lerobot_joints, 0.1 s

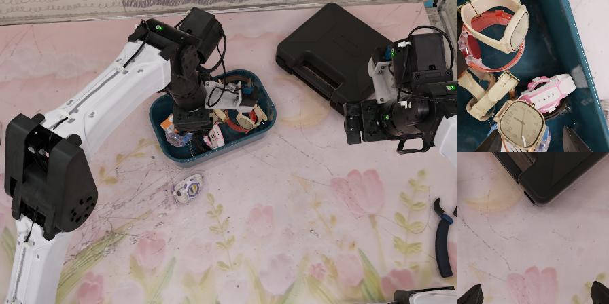R joints 2 80 63 -48 0 0, 328 -291 153, 41 2 -91, 4 -100 0, 88. L joints -34 134 124 -71 6 59, 393 14 92, 4 -17 -98, -100 6 -5, 49. Camera -20 -24 813, 42 -1 -91, -6 -100 -2
{"right_j1.pos": 2.2, "right_j2.pos": 80.0, "right_j3.pos": 62.8, "right_j4.pos": -48.1, "right_j5.pos": -0.2, "right_j6.pos": -0.2, "right_grip.pos": 99, "left_j1.pos": -34.5, "left_j2.pos": 134.2, "left_j3.pos": 123.5, "left_j4.pos": -71.2, "left_j5.pos": 5.9, "left_j6.pos": 58.8, "left_grip.pos": 55}

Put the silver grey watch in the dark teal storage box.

{"right_j1.pos": 2.2, "right_j2.pos": 80.0, "right_j3.pos": 62.8, "right_j4.pos": -48.1, "right_j5.pos": -0.2, "right_j6.pos": -0.2, "right_grip.pos": 100, "left_j1.pos": -36.5, "left_j2.pos": 112.0, "left_j3.pos": 98.0, "left_j4.pos": -60.5, "left_j5.pos": 4.2, "left_j6.pos": 42.0, "left_grip.pos": 61}
